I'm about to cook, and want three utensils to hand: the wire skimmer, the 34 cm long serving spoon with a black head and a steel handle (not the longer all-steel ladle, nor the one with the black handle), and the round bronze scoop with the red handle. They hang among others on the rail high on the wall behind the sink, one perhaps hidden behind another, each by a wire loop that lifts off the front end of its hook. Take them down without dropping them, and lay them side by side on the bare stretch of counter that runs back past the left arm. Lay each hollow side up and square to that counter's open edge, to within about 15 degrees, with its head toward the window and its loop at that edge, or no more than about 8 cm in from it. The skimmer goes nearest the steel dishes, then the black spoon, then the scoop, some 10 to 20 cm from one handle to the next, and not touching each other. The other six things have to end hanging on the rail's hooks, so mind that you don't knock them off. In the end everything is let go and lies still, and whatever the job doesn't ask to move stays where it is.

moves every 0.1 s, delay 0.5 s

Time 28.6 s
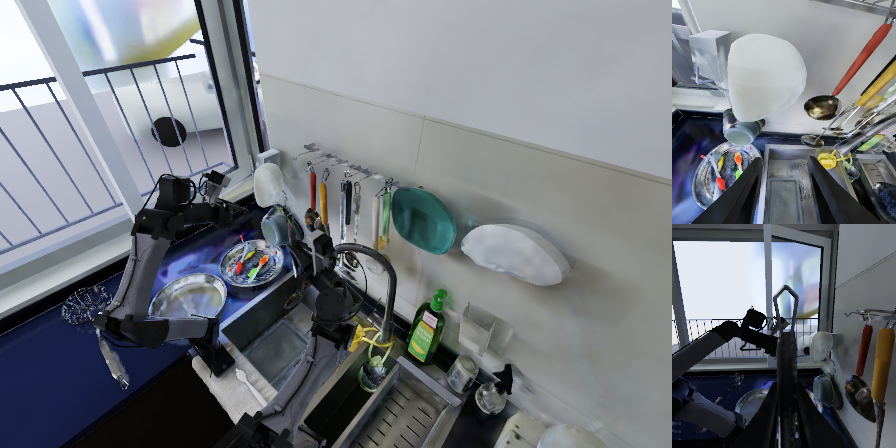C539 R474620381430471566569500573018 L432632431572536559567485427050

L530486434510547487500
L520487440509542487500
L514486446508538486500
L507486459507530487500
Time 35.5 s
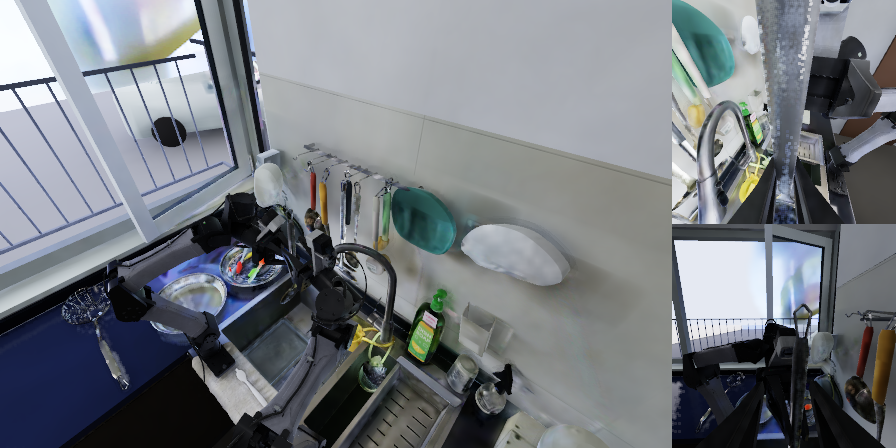C539 R474620381430471565568500573050 L473636386588518456456495410018

L456490556495458505490
L450491551496457504490
L446491548496457503490
L440492543496456502490
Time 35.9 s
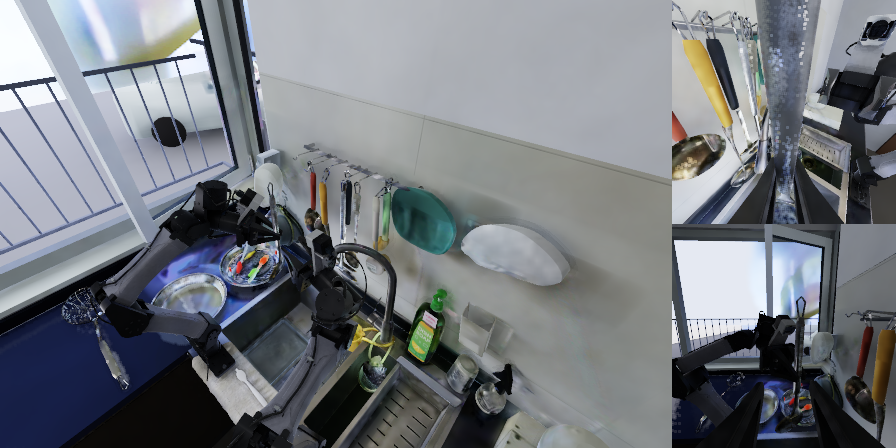C539 R474620381430471565568500573050 L462630401597519484484497401018

L437492541496456501490
L433492535497456501490
L431493531497456501490
L427493525498456501490
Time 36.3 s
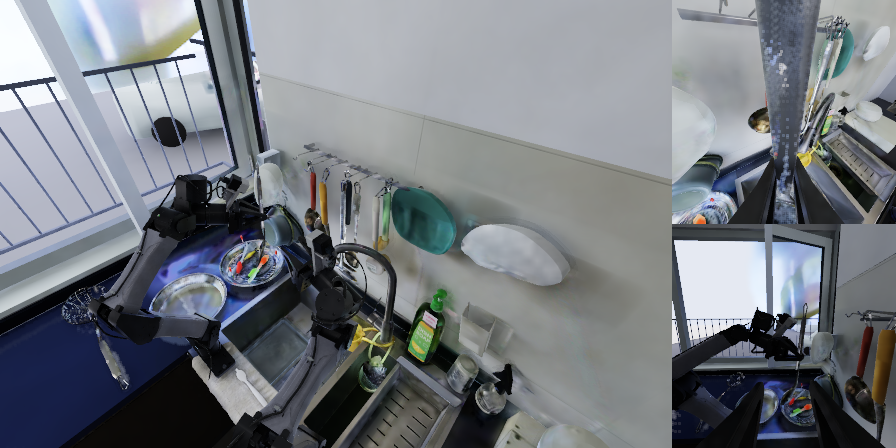C539 R474620381430471565568500573050 L447629423591526532535493406018

L425493521498456500490
L422494516498455498490
L422494512498456497490
L422495507497456494490
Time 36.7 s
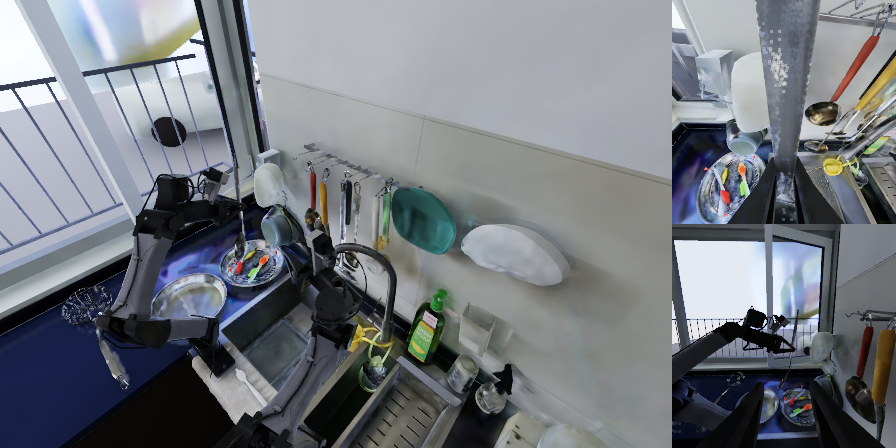C539 R474620381430471565568500573050 L427630437566532568574490433018

L422496504497456492490
R506504511499509502489 L423497499497457490490
R512508521498517503489 L423501499497458487490
R514509528497528503493 L424505496498458484490
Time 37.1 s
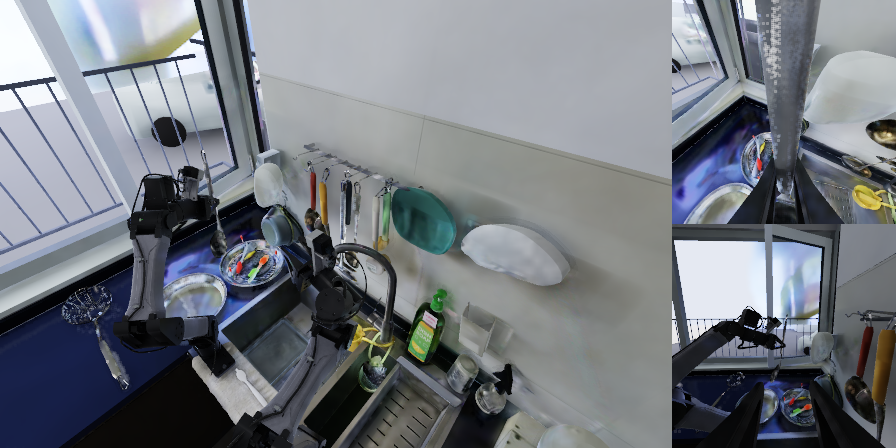C539 R474620381430471565568500573050 L403632444528538588596488474018

R512507529498534501500 L427506492499459483490
R510502527500539500500 L430507488501460482490
R512498526501542499500 L431508486503460481490
R513495525502544500500 L434509482505460480490
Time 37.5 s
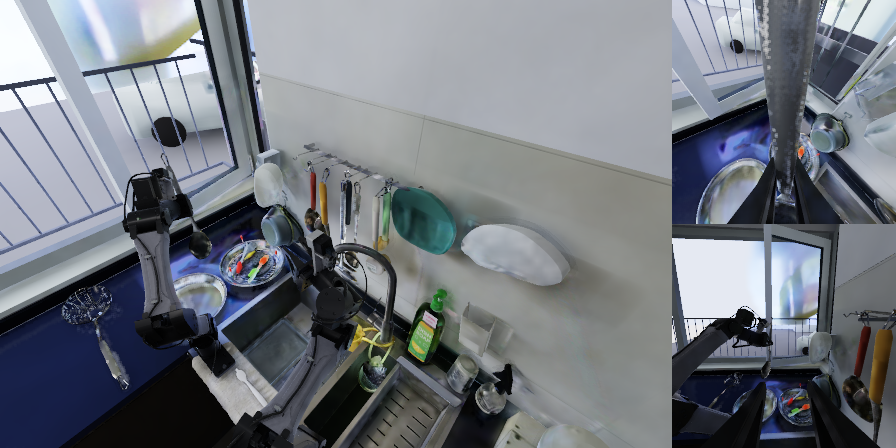C539 R475620382432471568571500571042 L379635444490544589596481520018

R515490522503544500500 L436510480506460480490
R515485518505544501500 L438512478508461479490
R516482517505543501500 L439515477509461479490
R515481518506542502500 L442518474510461479490
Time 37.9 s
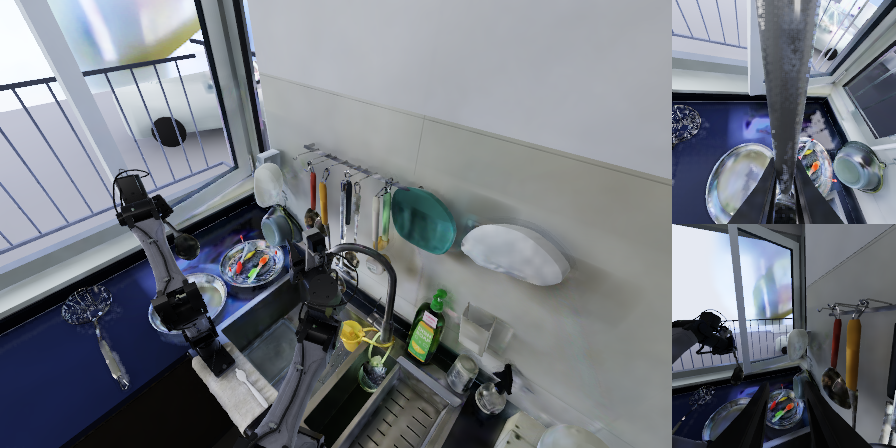C539 R474623391453471583587504550039 L355643442463556575573468560017

R514476516508541503500 L444519474511461479490
R513471513510540503500 L447521471512462479490
R512467511511539504500 L449522470513462479490
R512466511511538504500 L453525468514462480490
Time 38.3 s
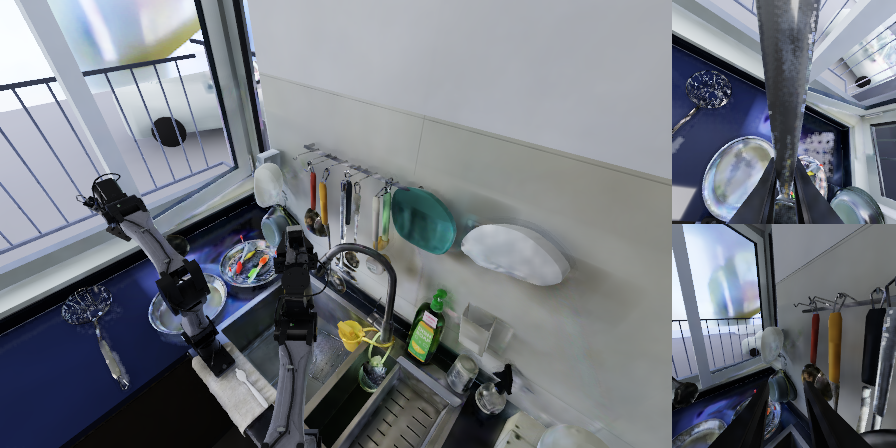C539 R471627399484473595598505517039 L334651435450566557534455582017

R511467511510537504500 L456527468515462480490
R510470514509536504500 L460528467515462480490
R509473516508534503500 L462530466516462480490
R508475516507529503500 L465530463516462481490
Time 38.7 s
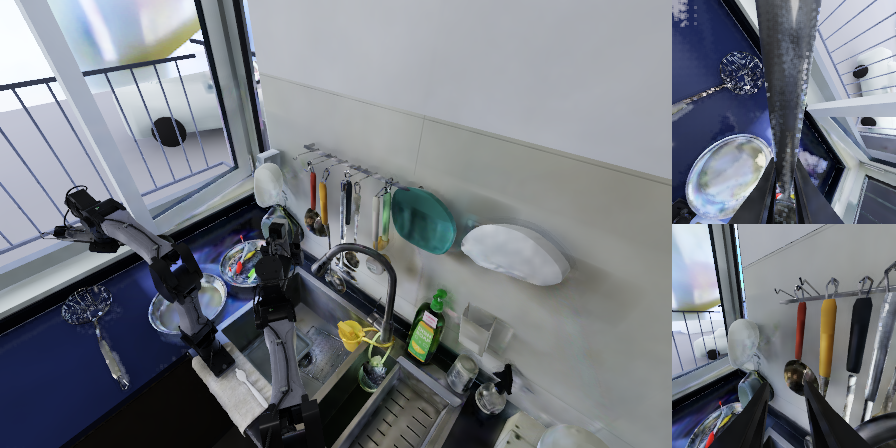C539 R469630410517477596598502483039 L317662425448575540487447584017

R506477515506524502500 L468531461516461481490
R503478510507515502500 L472531459516461482490
R499479508507509502500 L474532458515461482490
R498483502506504501500 L479534456515460482490
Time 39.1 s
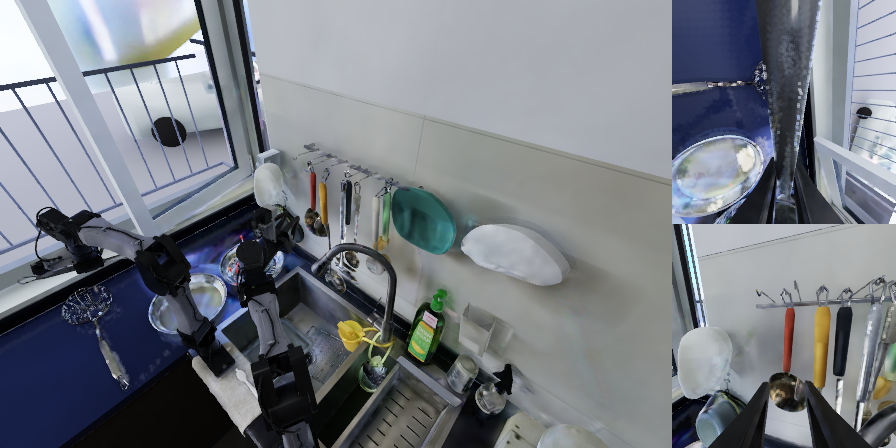C539 R469628419549474583586502449039 L303674411452584527444447564017

R497485500505501501500 L482535455515460483490
R497488498504499500500 L487537454515459482490
R496489499504498500500 L490537454515459482490
R495488500504498500500 L492542454515460481490
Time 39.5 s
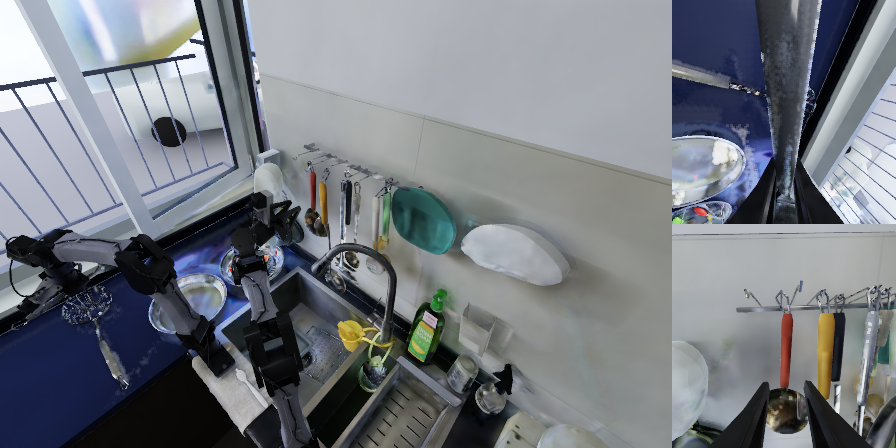C539 R470625427568473568572503430039 L294687396460590520415456528017

R495488500504498500500 L495547454514460480490
R495490500504498499500 L499553459513464478490
R495496501502498499500 L502558464513468476490
R495499503 L505559474512475476490
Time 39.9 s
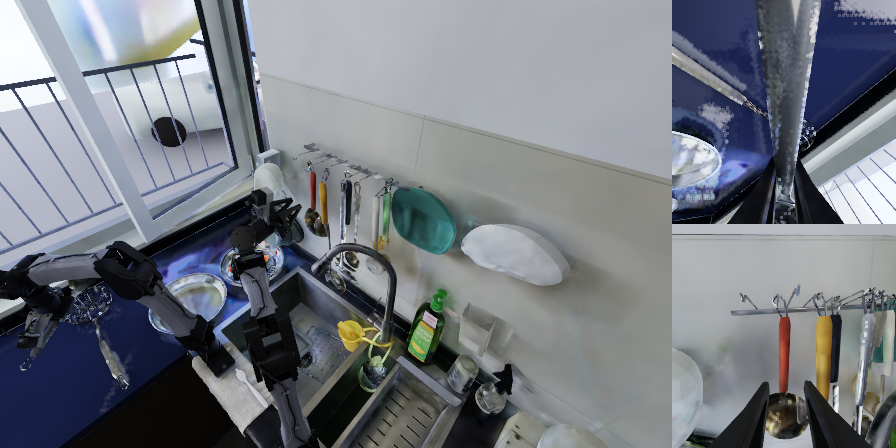C539 R470624428571473565569505428039 L289700379469594517405472485017

R496500504 L510558481511481475490
R497499503 L512549492509487480490
R498498501 L513540499507492484490
R499498500 L512528504506495489490
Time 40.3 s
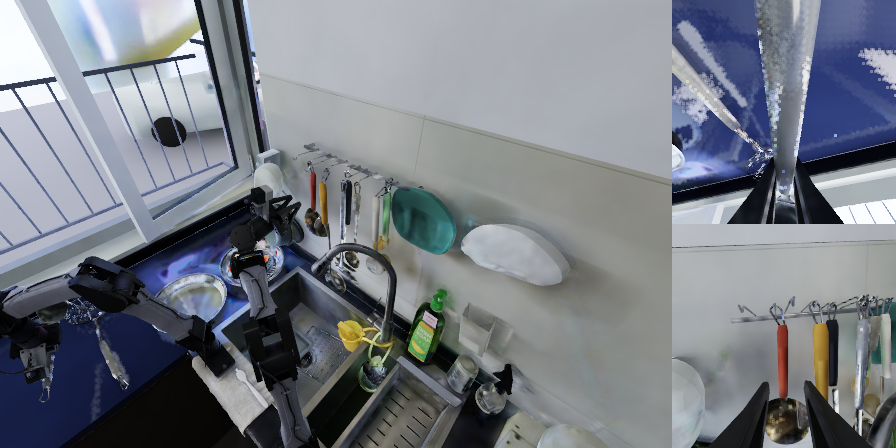C539 R470621427571471564569508428039 L288716363481597517415492447017

L510524505505497492490
L508518504504497494490
L509515504504497494490
L511513505504497493490
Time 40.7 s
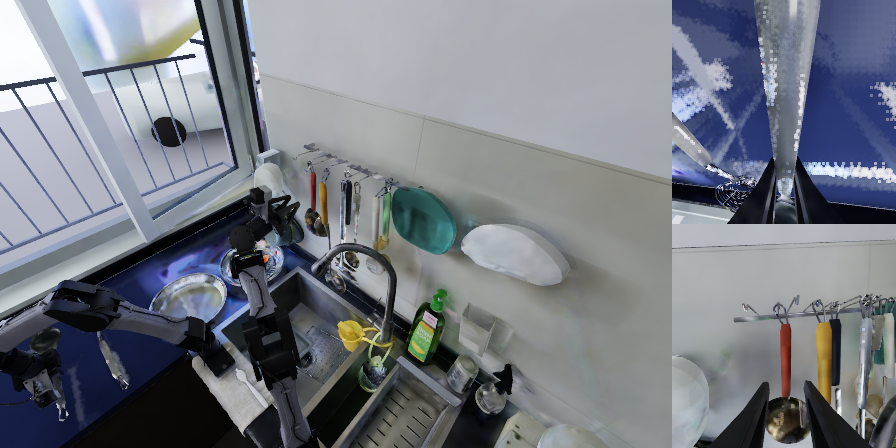C539 R469622427570471565570508429039 L288735355495597522426511433017

L512512505504497493490
L512512505504498493490
L512512505504498493490
L511510505504498493490
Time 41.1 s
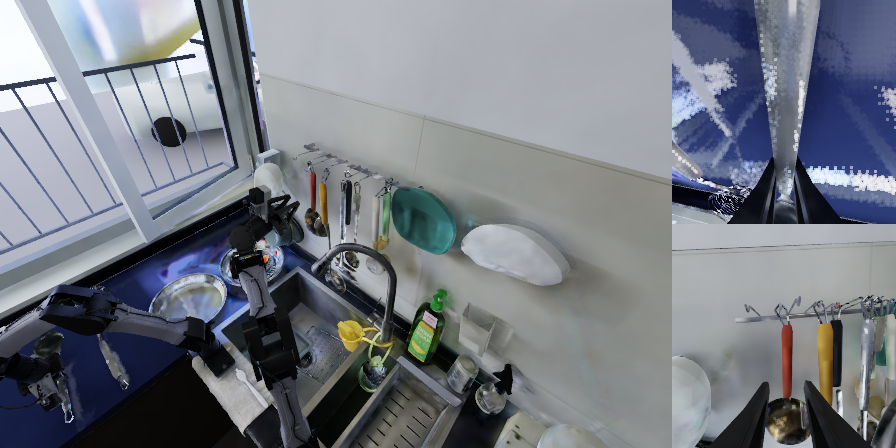C539 R469622428569470565570507429039 L288739355497597523428514432017

L510506504503498494490
L509502503502499496490
L507498502501500497490
L505498501
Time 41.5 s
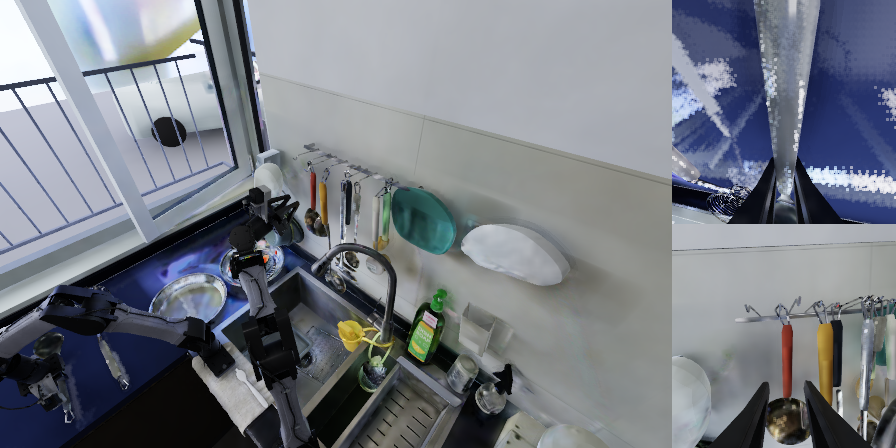C539 R469622428569470565570507429039 L288740355497597523428514432017

L502497500
L500497500
L499498499
L498498499
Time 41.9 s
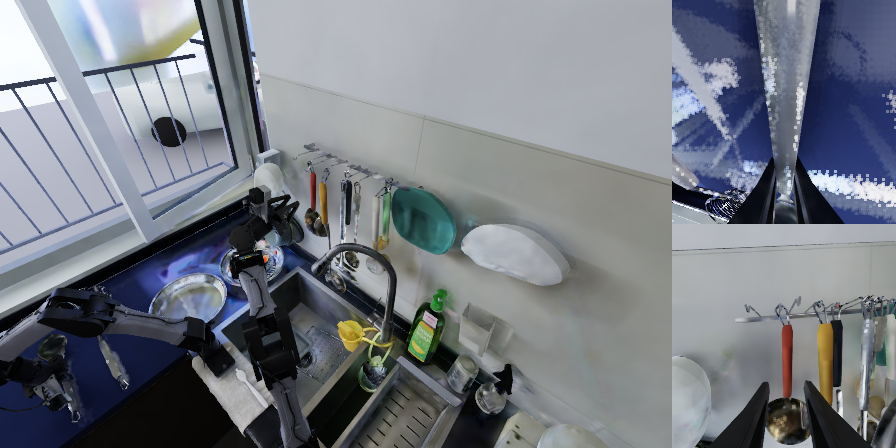C539 R469622428569470565570507429039 L290743356501597526430519431017

L497498499
L497498499
L497498499
L497498499
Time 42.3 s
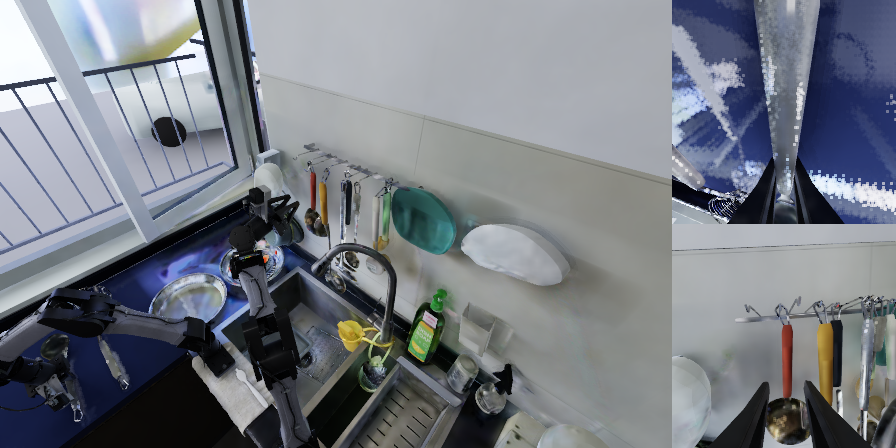C539 R469622428569470565570507429039 L291743356503596526431521431017

L497498499
L497498499
L497498499
L498498499
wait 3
L500500500500500500526
L500500500500500500526
L500500500500500500521
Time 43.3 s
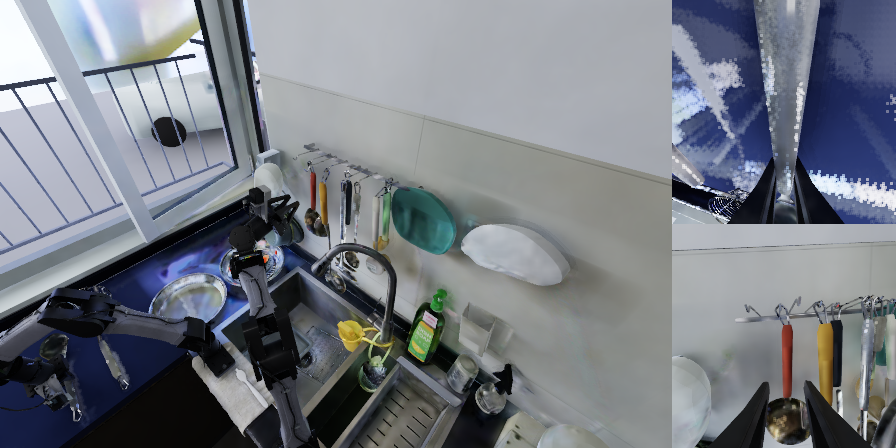C539 R469621428569470565570507429039 L291742356503596526430521431017

hold
hold
hold
hold
hold
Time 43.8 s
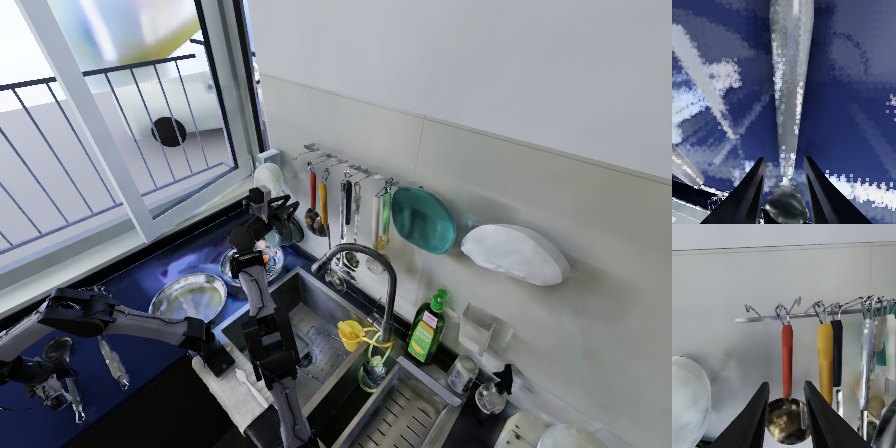C539 R469621428569470565570507429039 L290742356502596526430520431042

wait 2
R507498506499503499500 L500490500
R513496513497506498500 L500479500
R521494521497509498500 L498460504498502507500
R525501531495510498500 L497445508496503513500
R526513536492510497500 L498435513495505517500
R522519536490507497500 L498433515495506520500
R519518531491505497500 L499450515496506516500
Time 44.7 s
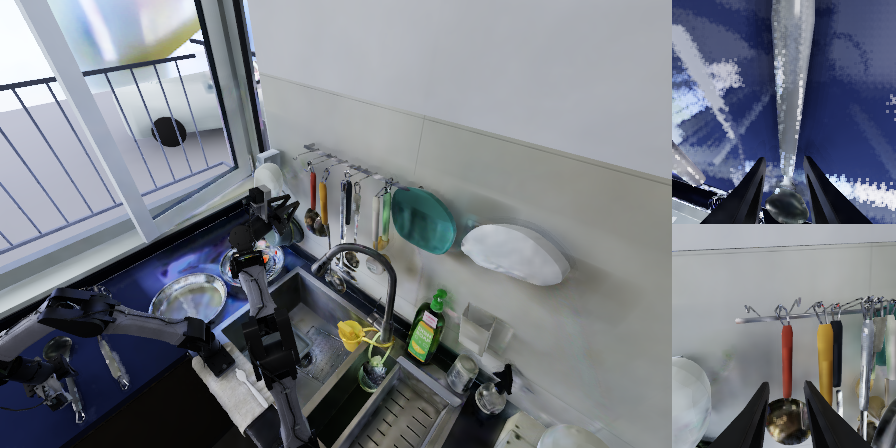C539 R469620427570470565570508429039 L290741356503596526430521431042

R518513527493504498500 L499469513497505512500
R518510523496504499500 L497487508498504508500
R517511522497503499500 L496496506498503506500
R511515521496502499500 L494497504499503506500
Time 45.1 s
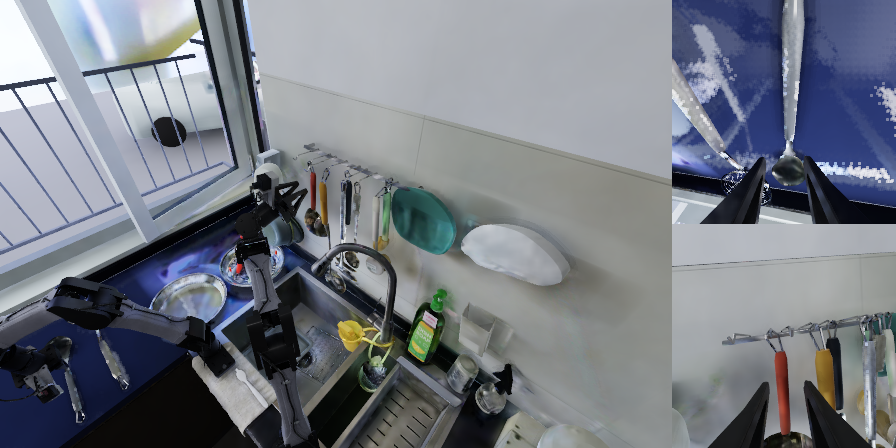C539 R476613431574468559565512425039 L290726357492597523428510431042

R506518520496501498500 L493495503498503506500
R504519519496501498500 L493493503498502506500
R503519518496501498500 L493493503498502506500
R503518517496501498500 L494494503499502506500
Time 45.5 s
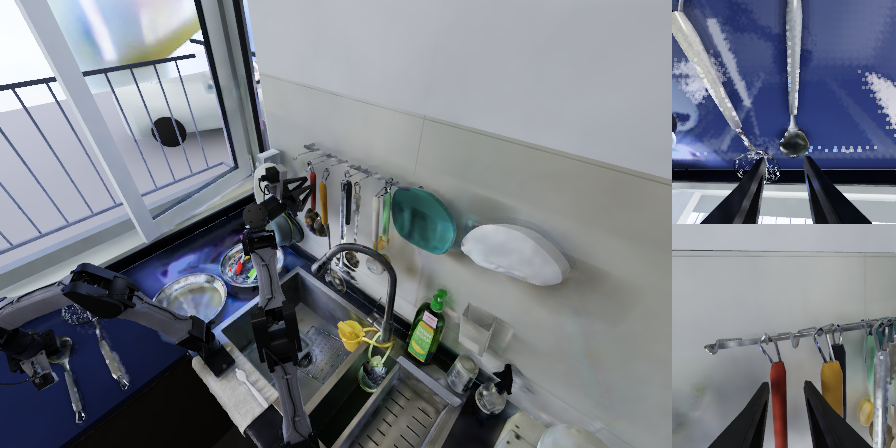C539 R481611435577469556561511422039 L291716359485597521426503433042

R503517516496501498500 L495496501499501504500
R503515514497501498500 L497499500
R501509509
R500502504
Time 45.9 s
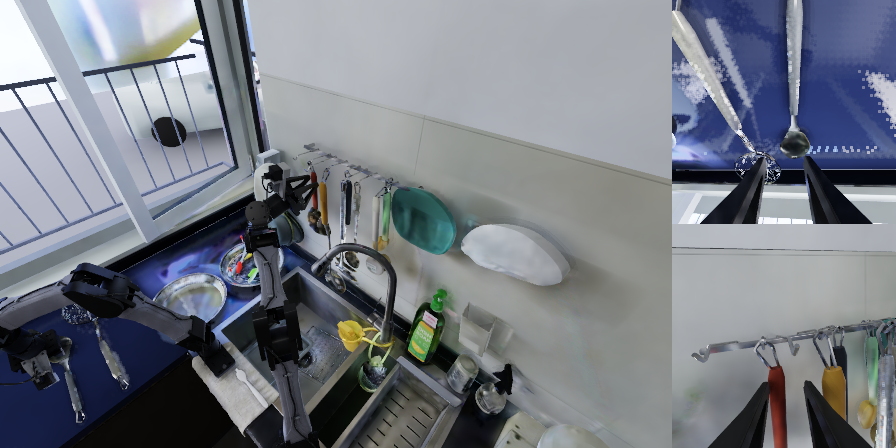C539 R483611435577469555561511421039 L291716360484597521425502434042

R500497499
R500495497
R500497498
R500497498
